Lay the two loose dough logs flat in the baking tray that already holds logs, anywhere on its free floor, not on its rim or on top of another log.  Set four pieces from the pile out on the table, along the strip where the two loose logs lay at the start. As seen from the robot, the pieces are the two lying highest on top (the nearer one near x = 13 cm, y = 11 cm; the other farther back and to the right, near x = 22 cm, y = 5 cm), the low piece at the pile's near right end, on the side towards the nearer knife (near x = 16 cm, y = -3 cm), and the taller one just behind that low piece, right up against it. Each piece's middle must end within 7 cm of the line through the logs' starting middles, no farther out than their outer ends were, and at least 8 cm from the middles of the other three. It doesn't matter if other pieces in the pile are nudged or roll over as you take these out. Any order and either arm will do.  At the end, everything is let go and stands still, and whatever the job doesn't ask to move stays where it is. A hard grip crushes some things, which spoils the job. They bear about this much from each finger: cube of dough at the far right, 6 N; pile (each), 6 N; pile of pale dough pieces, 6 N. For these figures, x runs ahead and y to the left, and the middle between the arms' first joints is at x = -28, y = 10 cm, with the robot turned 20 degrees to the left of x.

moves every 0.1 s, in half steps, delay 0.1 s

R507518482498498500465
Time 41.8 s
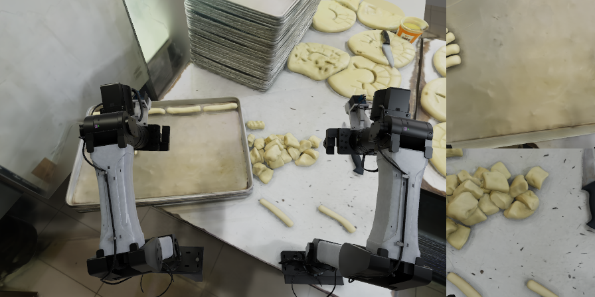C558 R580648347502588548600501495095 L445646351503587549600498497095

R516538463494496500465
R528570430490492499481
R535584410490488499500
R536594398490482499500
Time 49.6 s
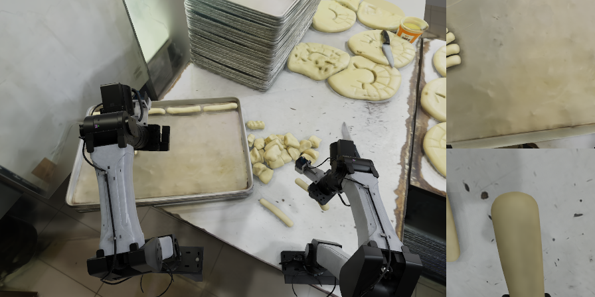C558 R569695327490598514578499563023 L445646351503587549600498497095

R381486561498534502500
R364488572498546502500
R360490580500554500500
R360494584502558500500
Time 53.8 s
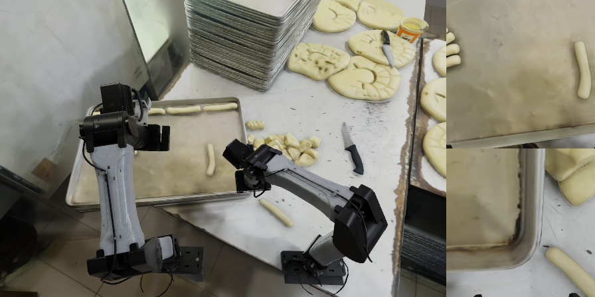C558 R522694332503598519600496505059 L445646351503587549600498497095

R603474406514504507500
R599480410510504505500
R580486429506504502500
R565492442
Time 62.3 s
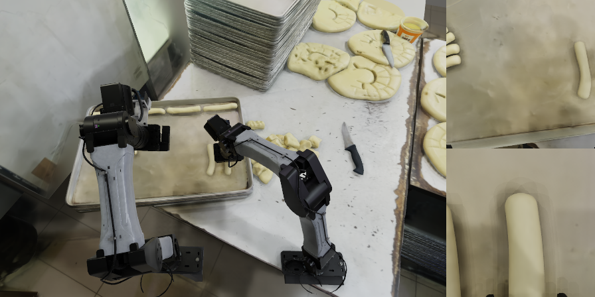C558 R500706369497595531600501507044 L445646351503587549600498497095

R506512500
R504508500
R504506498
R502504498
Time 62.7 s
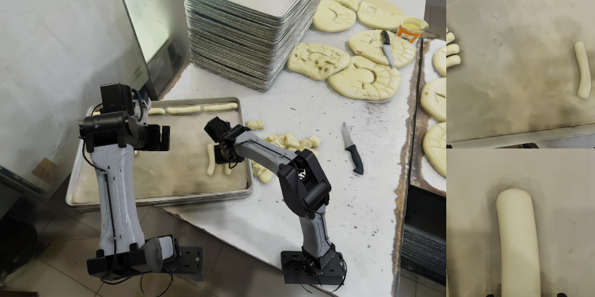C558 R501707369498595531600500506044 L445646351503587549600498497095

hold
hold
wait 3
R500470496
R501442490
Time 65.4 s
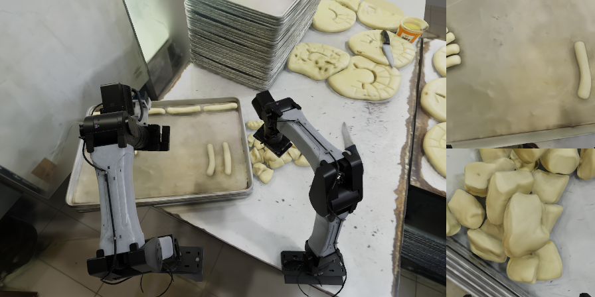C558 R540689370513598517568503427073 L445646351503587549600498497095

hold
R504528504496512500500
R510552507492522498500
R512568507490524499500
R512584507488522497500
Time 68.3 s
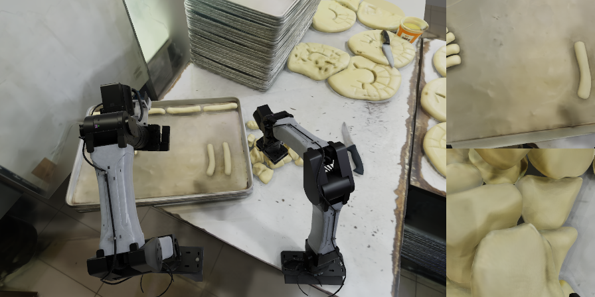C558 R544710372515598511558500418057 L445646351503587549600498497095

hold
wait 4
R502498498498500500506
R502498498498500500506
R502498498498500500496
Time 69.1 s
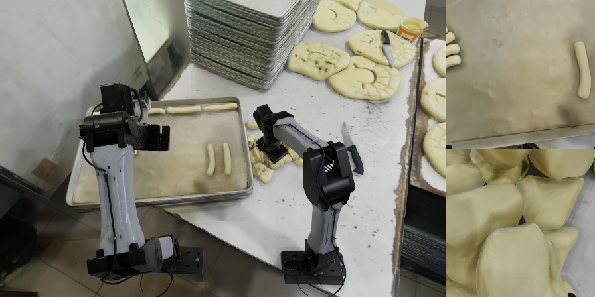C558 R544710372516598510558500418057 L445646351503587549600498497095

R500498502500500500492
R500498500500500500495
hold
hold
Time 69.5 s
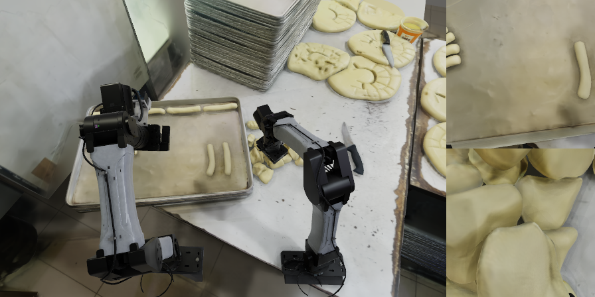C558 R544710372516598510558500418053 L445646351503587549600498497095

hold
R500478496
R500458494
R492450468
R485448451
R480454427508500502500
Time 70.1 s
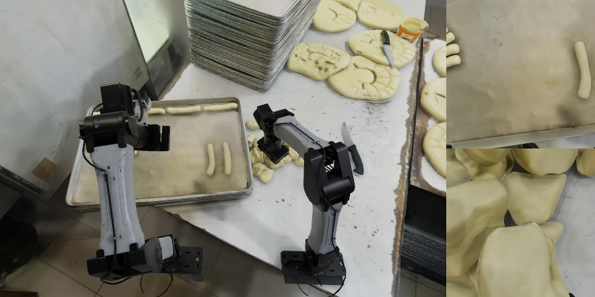C558 R545708369517598506557495418053 L445646351503587549600498497095

R475460415510500503500
R476470429510500503500
R481480449510502503500
R485484479510502503500
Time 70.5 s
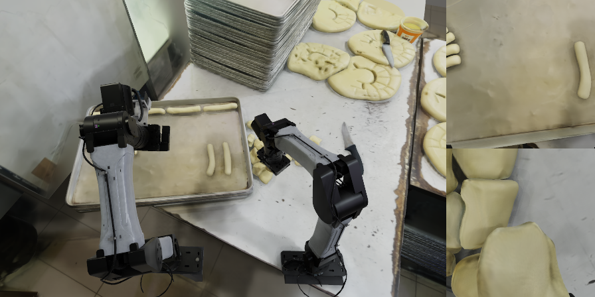C558 R543704356517598505557494418053 L445646351503587549600498497095

R488488493510500503500
R488486503512500503500
R490486505512498503500
R488484505512498503500
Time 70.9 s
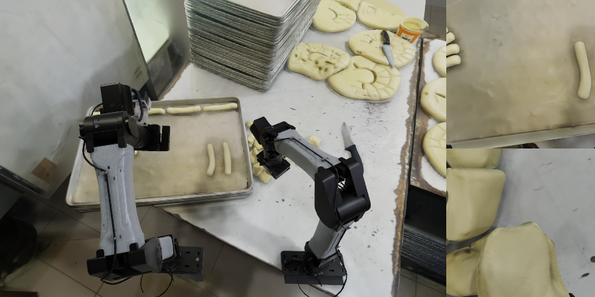C558 R543705353518598504556494418053 L445646351503587549600498497095

R488482507512498503500
R490484509512498503500
R494490508508500504500
R498498506
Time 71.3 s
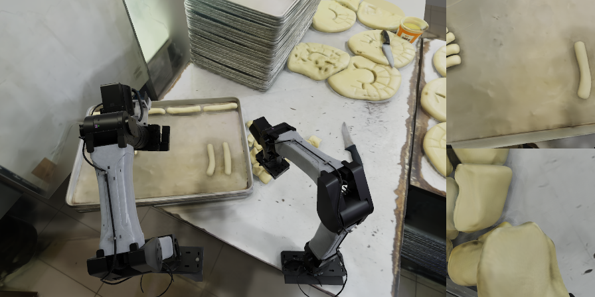C558 R541702353516598509557498418053 L445646351503587549600498497095

hold
hold
hold
hold
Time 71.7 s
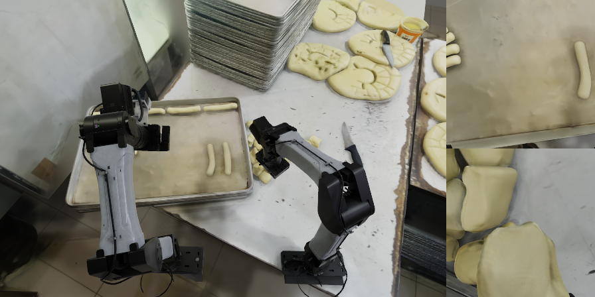C558 R541702354515598510557500418053 L445646351503587549600498497095

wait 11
R496502470504482496500
R491502442508466494500
R484498393516434491500
R473480371528410492500
R468482366534400492500
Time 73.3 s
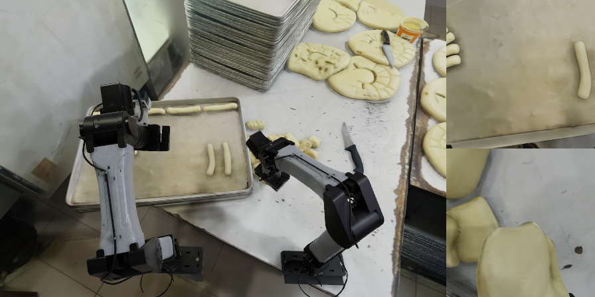C558 R540705340518598513572497430053 L445646351503587549600498497095

R469492374534400492500
R477532417526434493500
R487564451516466495500
R491570490512490499500
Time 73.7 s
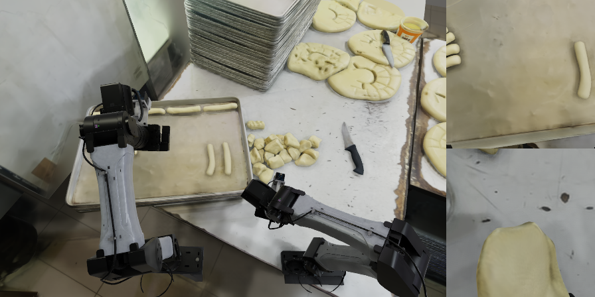C558 R536707317510595531596499472053 L445646351503587549600498497095

R486560507510498503500
R479542517513502509500
R477534519513502509500
R481520515511500509500
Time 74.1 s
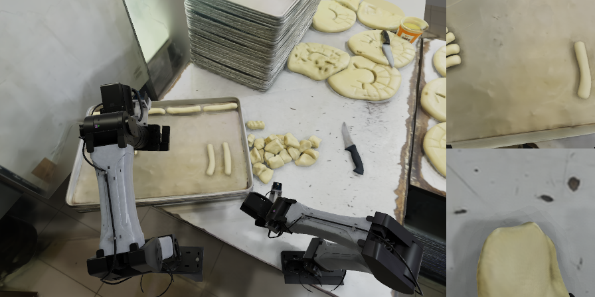C558 R537718315512594532597496474053 L445646351503587549600498497095

R485508515508500508500
R487498513508500508518
R489498511506500506518
R490498509506500504511
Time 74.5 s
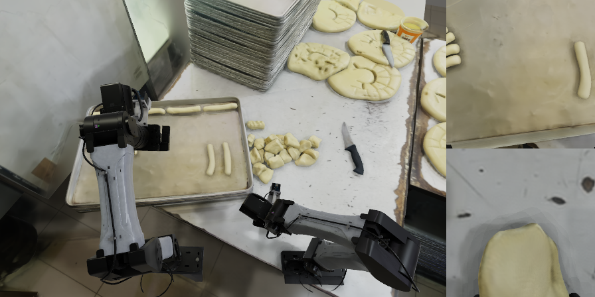C558 R536720316510594534597499474065 L445646351503587549600498497095

R494498504
hold
hold
hold
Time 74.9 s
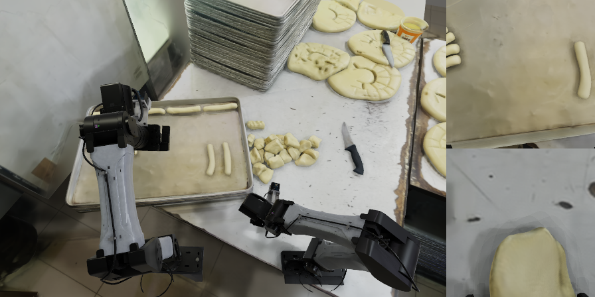C558 R535720317509593536597500474070 L445646351503587549600498497095

hold
R500476496
R499450490
R506412506500496502506
R515380523498490504506
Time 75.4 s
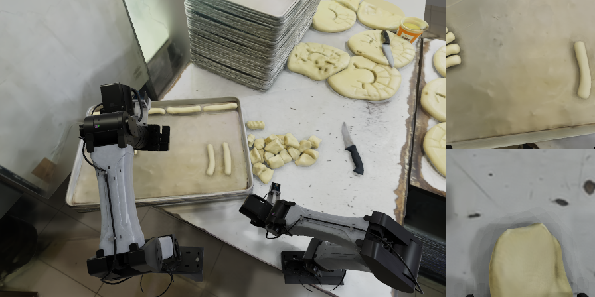C558 R535717316509593536597501474071 L445646351503587549600498497095

R546402566496474504500
R573438592490458503500
R584472607484442503500
R565476615484424507500
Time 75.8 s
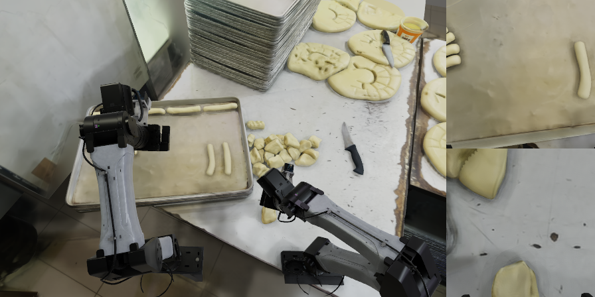C558 R545703328506593537596504474075 L445646351503587549600498497095

R544466634493414516500
R536460644499410522500
R538458646503410526500
R542460644503414526500
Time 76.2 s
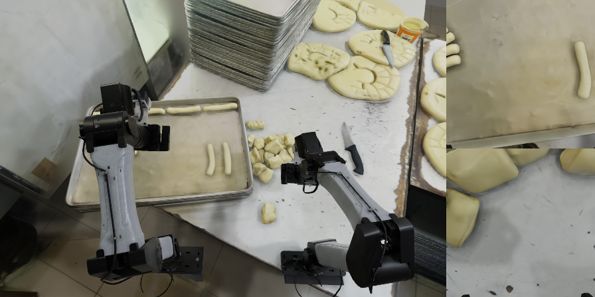C558 R560701347495596527600506498075 L445646351503587549600498497095

R546462636503418526500
R547464628501422526500
R542468608499428524500
R535472590497436524500
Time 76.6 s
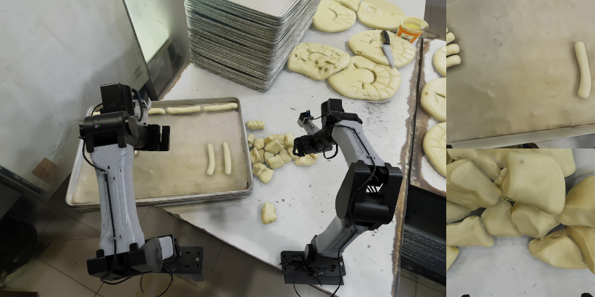C558 R572696372480595522595513529075 L445646351503587549600498497095

R519478555495448522500
R508482532493458522500
R494488502491472521500
R487492491493482518500
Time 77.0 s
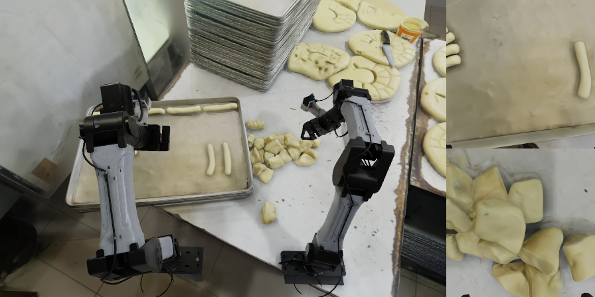C558 R578693386472595517585516550075 L445646351503587549600498497095

R485496483495490516500
R485496489497494514500
R488496497499496514500
R488494497501496514500
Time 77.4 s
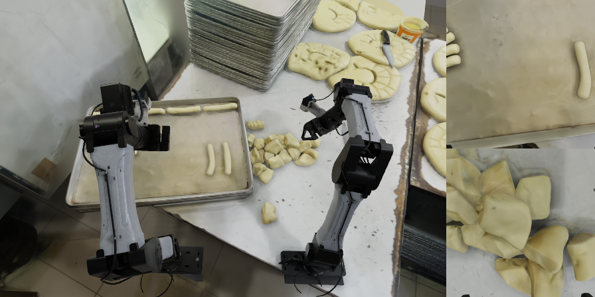C558 R578693385470595513583519553075 L445646351503587549600498497095

R490496501501498512500
R494496502501498510500
R496498504500500506500
R498500504
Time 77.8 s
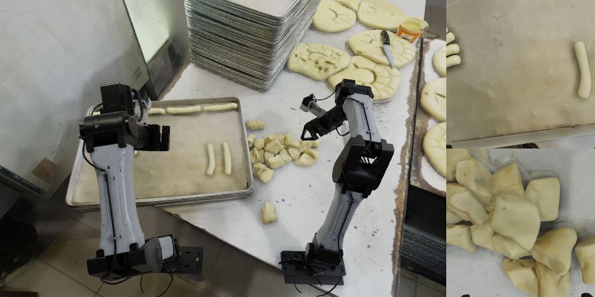C558 R577693384465593512581523554075 L445646351503587549600498497095

hold
hold
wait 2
R489514511504476500500
R475528521506452500500
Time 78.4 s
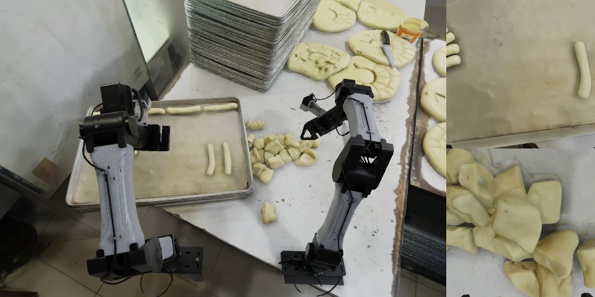C558 R577693384464593512580524555076 L445646351503587549600498497095

R461544526508432502500
R451554521508420502500
R448548507504438502500
R456536500502460502500
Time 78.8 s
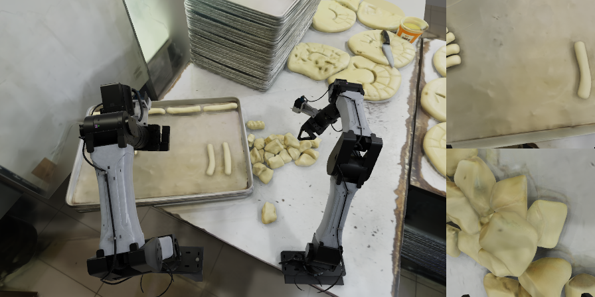C558 R574700390462592505562522575076 L445646351503587549600498497095

R468528496502480502500
R474528497502490502500
R474538495500494500500
R472536500
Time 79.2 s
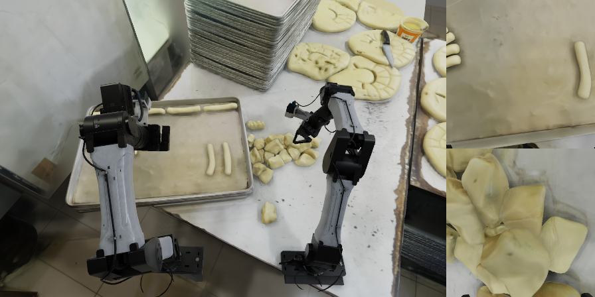C558 R570705389460592501553522582076 L445646351503587549600498497095

R472532502
R474528503
R480518503
R484506503
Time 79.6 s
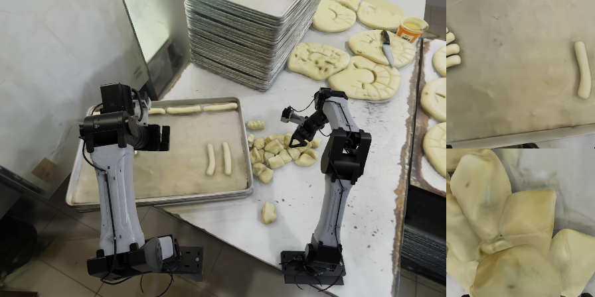C558 R568711389460592499551523583076 L445646351503587549600498497095

R488498503
R488498499
R488498495
R488498495
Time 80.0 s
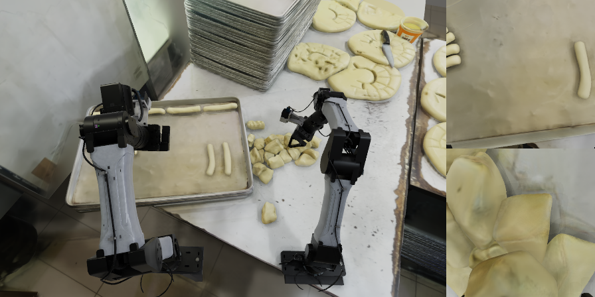C558 R567712390461592501551521583076 L445646351503587549600498497095

R488496495
R492490500
R498488502
R500486502
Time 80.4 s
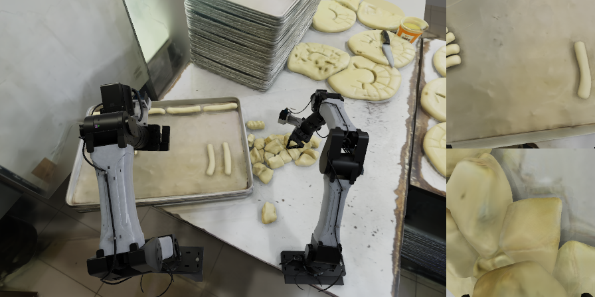C558 R566713389460592499551523583076 L445646351503587549600498497095

R502486502
R502488500
R502494500
hold
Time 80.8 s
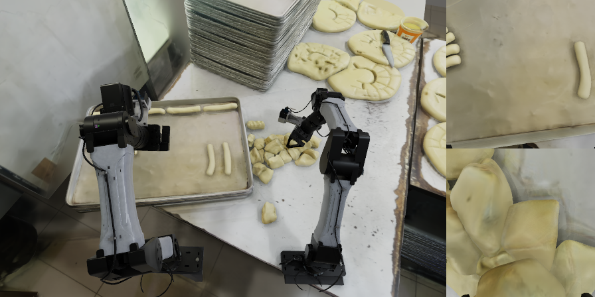C558 R566711389461592501551521583076 L445646351503587549600498497095

R502504498
R502504498
R502504498
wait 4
R500502500500500500492
R500502500500500500492
R500502500500500500482
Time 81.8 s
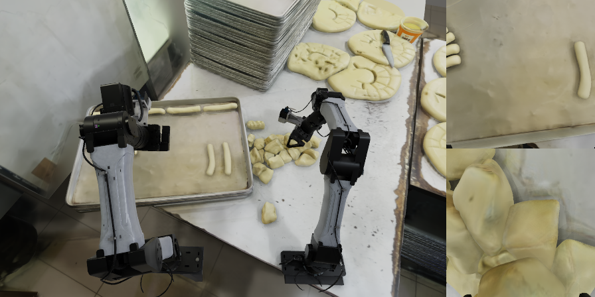C558 R566711389461592501551521583071 L445646351503587549600498497095

R500502502500500500487
R500502502500500500492
hold
hold
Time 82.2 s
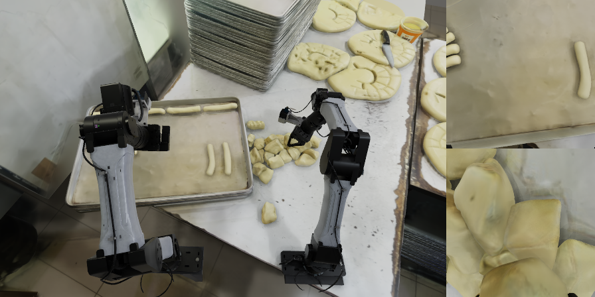C558 R565711389461592501551522583056 L445646351503587549600498497095

hold
R500480498
R500460496
R496448470
R495438446
R491448418
R489458410
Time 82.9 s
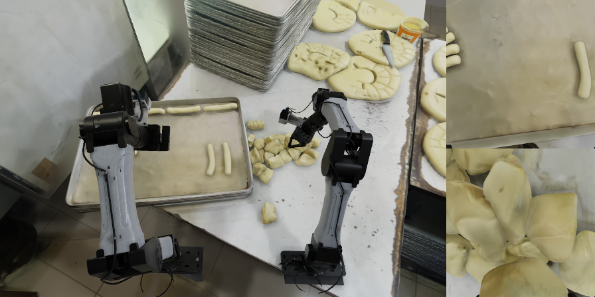C558 R565707384460592499551523583056 L445646351503587549600498497095

R492476430
R495488452506498500500
R499494482508498500500
R500496496506498500500
